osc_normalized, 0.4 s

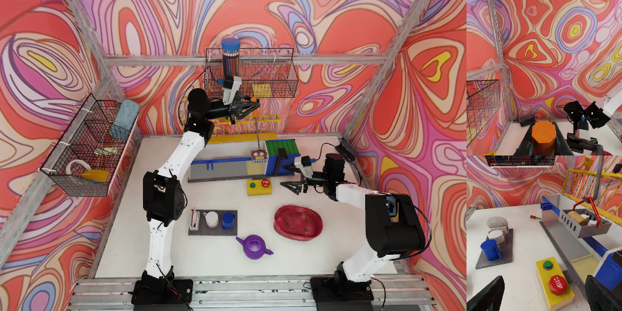R 364 -140 182, 26 95 -16, 97 -26 1, 79. L 462 -15 454, 2 -99 17, -100 -3 -4, 17. Camera -118 65 891, 64 -1 -77, -1 -100 0

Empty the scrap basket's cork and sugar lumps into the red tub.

[-0.004, 0.005, -0.003, -0.001, 0.005, -0.005, -0.74, -0.221, -0.157, -0.022, 0.126, 0.035, -0.146, 1.00]
